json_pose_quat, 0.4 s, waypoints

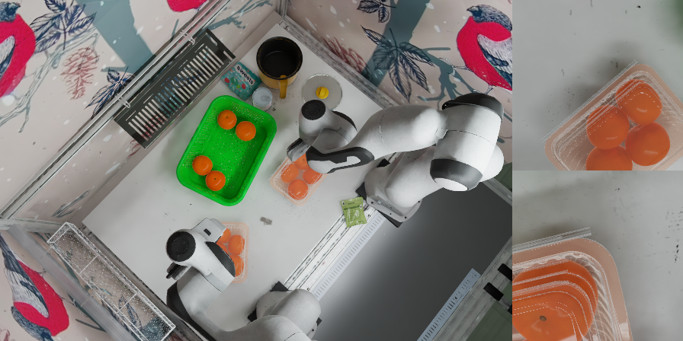R 291 -208 137, -18 2 -98, -18 -98 1, 26. L 321 302 306, -5 1 -100, -1 -100 -1, 78. Camera 211 190 1523, 12 -14 -98, -74 -67 1
{"right": {"position": [0.291, -0.208, 0.137], "rotation": [0.001, -0.992, 0.092, 0.091], "gripper": 0.026}, "left": {"position": [0.321, 0.302, 0.306], "rotation": [0.006, -1.000, 0.007, 0.024], "gripper": 0.078}}

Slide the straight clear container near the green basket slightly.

{"right": {"position": [0.266, -0.155, 0.131], "rotation": [-0.001, -0.994, -0.017, 0.103], "gripper": 0.028}}
